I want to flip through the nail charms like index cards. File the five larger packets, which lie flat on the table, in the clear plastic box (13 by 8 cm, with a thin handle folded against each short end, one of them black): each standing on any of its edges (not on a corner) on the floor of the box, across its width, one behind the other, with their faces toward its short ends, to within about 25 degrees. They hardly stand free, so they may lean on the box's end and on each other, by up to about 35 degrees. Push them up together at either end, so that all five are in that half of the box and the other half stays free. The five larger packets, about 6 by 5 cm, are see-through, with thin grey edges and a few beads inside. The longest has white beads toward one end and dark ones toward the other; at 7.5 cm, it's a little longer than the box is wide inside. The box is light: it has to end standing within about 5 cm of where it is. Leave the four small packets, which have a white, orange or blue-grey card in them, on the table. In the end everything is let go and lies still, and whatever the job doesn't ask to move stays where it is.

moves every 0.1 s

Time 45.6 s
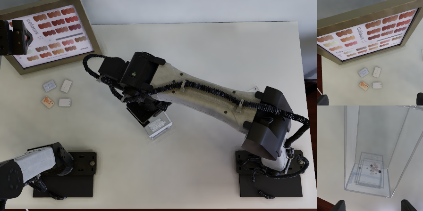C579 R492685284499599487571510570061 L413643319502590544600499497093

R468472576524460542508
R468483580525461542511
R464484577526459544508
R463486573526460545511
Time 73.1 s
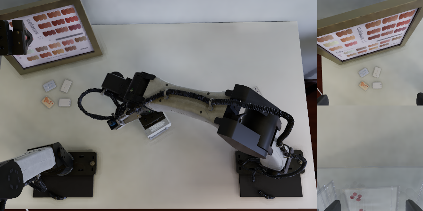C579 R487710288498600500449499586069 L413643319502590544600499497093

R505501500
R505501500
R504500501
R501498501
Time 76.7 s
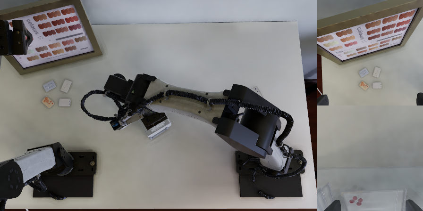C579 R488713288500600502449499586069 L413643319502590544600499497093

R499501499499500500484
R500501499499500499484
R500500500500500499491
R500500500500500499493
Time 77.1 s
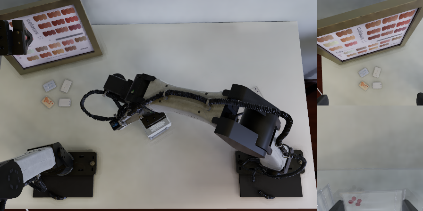C579 R488713288500600501449499586061 L413643319502590544600499497093

R501500500500500499493
R501500500500500499493
hold
hold
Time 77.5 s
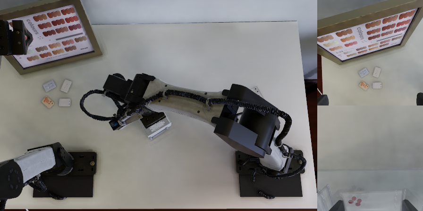C579 R488713288500600501449499586061 L413643319502590544600499497093

R503496499
R504492498499500498490
R508483497498500497490
R511475495497500495504
R511463495497500495500
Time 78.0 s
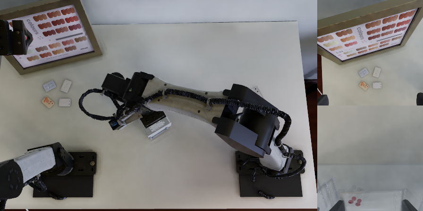C579 R488711288502600500449501586060 L413643319502590544600499497093

R510455496497500496500
R507448498
R506445499498500499500
R504450500499500501500
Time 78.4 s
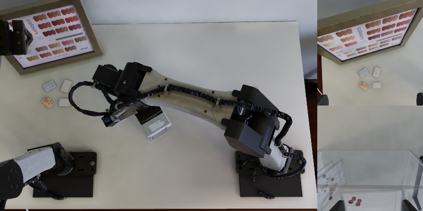C579 R486697289502600500449501586060 L413643319502590544600499497093

R505458500499501501500
R508471499
R509480498
R510488498
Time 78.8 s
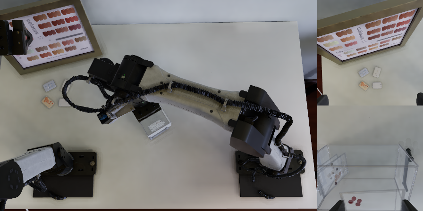C579 R485691289501600500449501586060 L413643319502590544600499497093

R509490498
R507490499
R506490499
R505490499
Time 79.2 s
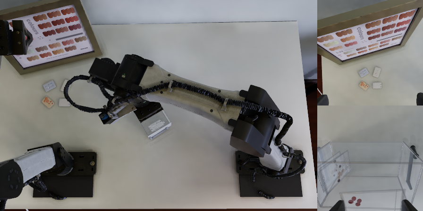C579 R487691289503600498449503586060 L413643319502590544600499497093

R503491499
R501491500
R500491500
R500493500
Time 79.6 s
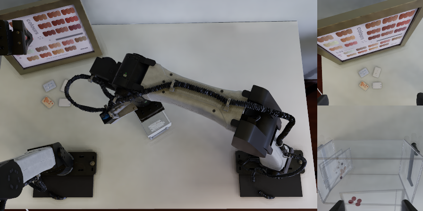C579 R488689289503600498450503586060 L413643319502590544600499497093

R499496500
hold
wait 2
R498496502501500501500
R497491503
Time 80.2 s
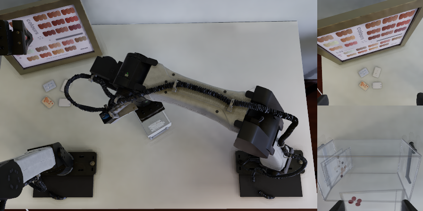C579 R487687289501600499450502586060 L413643319502590544600499497093

R508486504501503501500
R521483505500505500500
R541491507499512498500
R555498507498517496500
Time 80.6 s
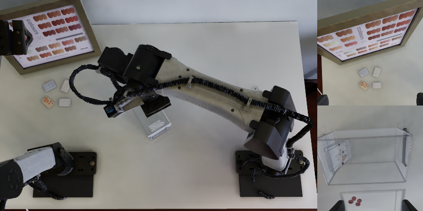C579 R494682291499600500455500589060 L413643319502590544600499497093

R562513511499522497500
R559523516501525500500
R551532520503525503500
R542536525505524506500
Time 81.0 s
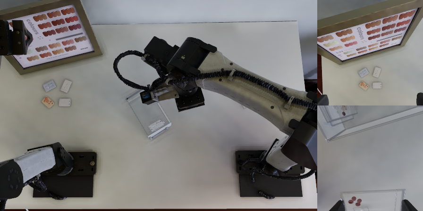C579 R517687294503600497478504597060 L413643319502590544600499497093

R532538524506520506500
R529539522505518505500
R521538518505514504500
R518538515504511503500
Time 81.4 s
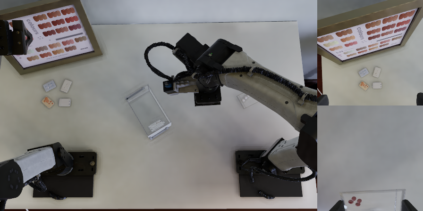C579 R530699298502600497496503600060 L413643319502590544600499497093

R511535511504507503500
R507532509504505502500
R502527507503503502500
R499523506503501502500
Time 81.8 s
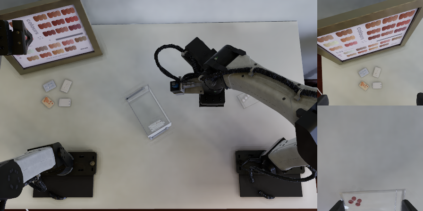C579 R534706299501600497501503600060 L413643319502590544600499497093

R499521506
R499520504
R499519503
R500519501
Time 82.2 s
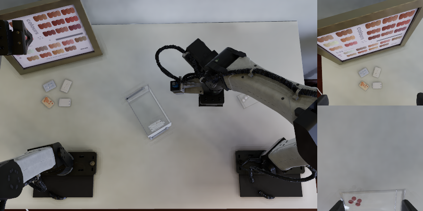C579 R533708300499600500501500600060 L413643319502590544600499497093

R501520500499500498500
R502520499
R502518499
R502516499
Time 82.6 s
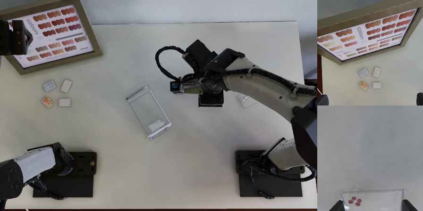C579 R533710300499600500501500600060 L413643319502590544600499497093

R502515499
R502515499
R502515499499501498518
R502513499499501498518
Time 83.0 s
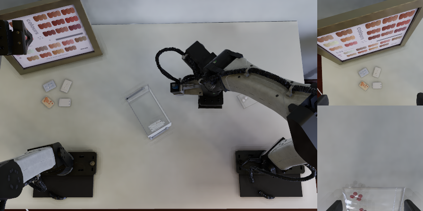C579 R534712300500600499501501600071 L413643319502590544600499497093

R501507500500500499512
R500502502
hold
hold
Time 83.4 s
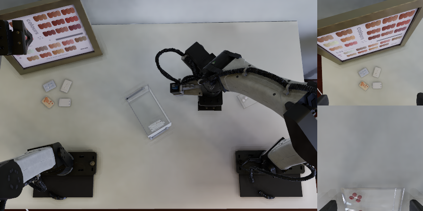C579 R533713300500600499501501600077 L413643319502590544600499497093

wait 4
R500499500
R500497500
R499490502501501501500
R498483503502502502500
R499476499505510505500
R501470495508519508500
R501465495514534513500
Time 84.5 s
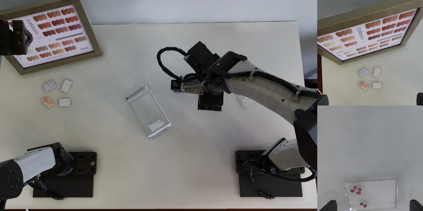C579 R534709300496600504512497599077 L413643319502590544600499497093

R502468494517545516500
R501473498521556519500
R499474504525562521500
R499476506527562523500
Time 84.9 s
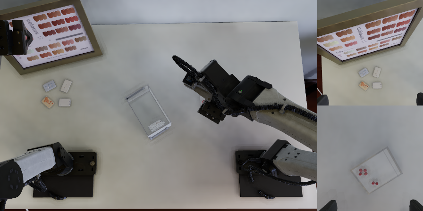C579 R537703295490596524557485581077 L413643319502590544600499497093

R500476507527560524500
R500479505527556525500
R499480504527553525500
R498485503525547524500
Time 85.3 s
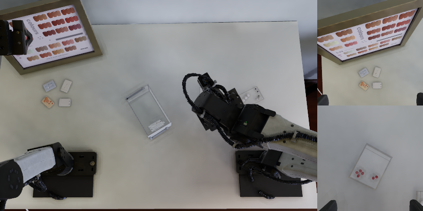C579 R537701291493587548589483542077 L413643319502590544600499497093

R497487503524543524500
R497491504522537521500
R496496505519531518500
R498500506515524513500
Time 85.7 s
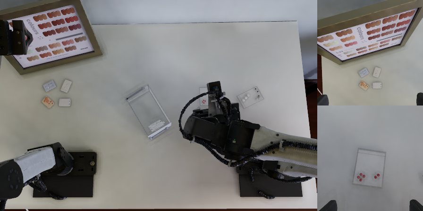C579 R536702290500578562599491511077 L413643319502590544600499497093

R499500506512517510500
R499496506510511508500
R498494506508507506500
R497492505507504505500
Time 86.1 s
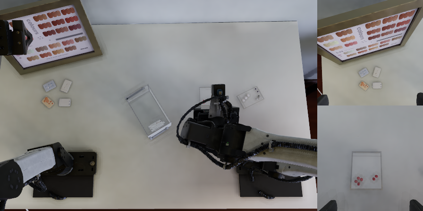C579 R536703290503575566600496500077 L413643319502590544600499497093

R497493505506503503500
R497492504506502503500
R497492504506501502500
R497493504505500502500
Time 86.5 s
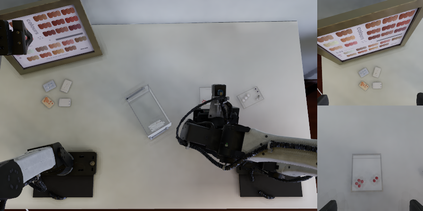C579 R536703290503573568600497499077 L413643319502590544600499497093

R498495503503500502500
R499496502
R499497501
R500498500
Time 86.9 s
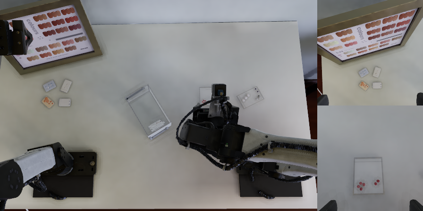C579 R536702291503572570600498498077 L413643319502590544600499497093

hold
hold
hold
hold
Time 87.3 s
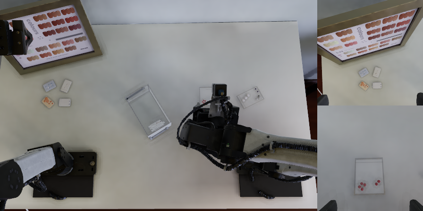C579 R536701291502572570600499498077 L413643319502590544600499497093

hold
R498503503505500500500
R496504507510500501500
R492506510517500503500
R488507512521500505500
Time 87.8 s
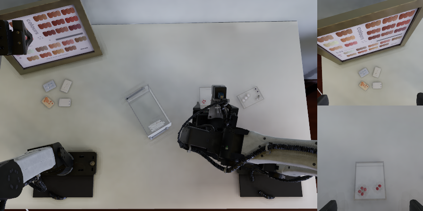C579 R535703292501565576600500499077 L413643319502590544600499497093

R490513509519499503500
R492517507515499502500
R495517505510500502500
R496517505506500502500
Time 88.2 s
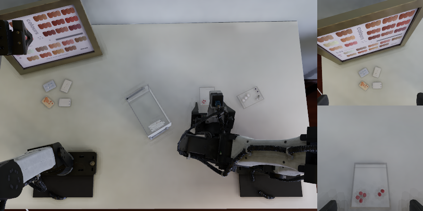C579 R535710294500555583600499501077 L413643319502590544600499497093

R497513503504500501500
R498512502503500499500
R499507502
R500504501
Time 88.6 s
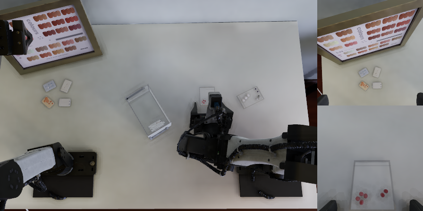C579 R535713294500553585600500500077 L413643319502590544600499497093

R500502501
R501502500
R502503500
R502503500
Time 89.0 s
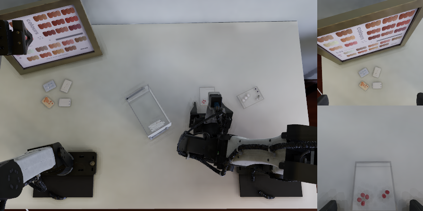C579 R534713295500553585600500500077 L413643319502590544600499497093

R502503500
R501502500
R501502499
R501502499
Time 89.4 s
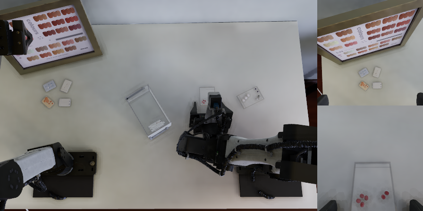C579 R534713295500552586600500500077 L413643319502590544600499497093

R501502499
R501502499
R501502499
R501502499499500499464
R500502499499500500464
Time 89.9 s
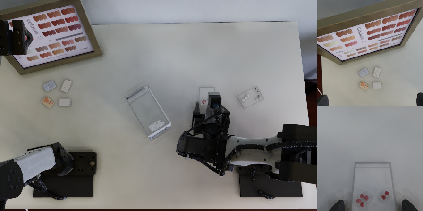C579 R534713295500551586600499500055 L413643319502590544600499497093

R500501499498500500480
R500501499498500500493
R500501499498500500494
R500501499498500500494
R500501499498500500504
hold
R496494499499500503500
R493487500499500505500
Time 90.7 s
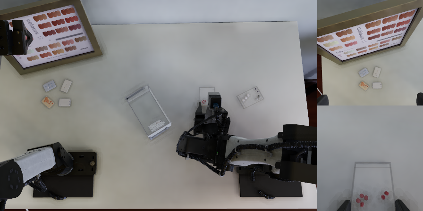C579 R535713295500552585600499501047 L413643319502590544600499497093

R487475500500500506500
R482463501501500507500
R478450499498498504500
R481445496493496499500
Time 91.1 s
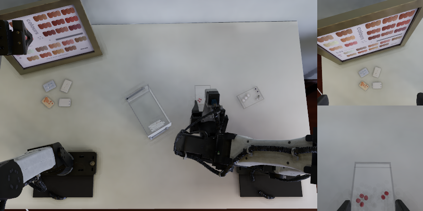C579 R529703294496555583600504502047 L413643319502590544600499497093

R479445487481490489500
R477450479470485480500
R474457468459479475500
R474466461452475473500
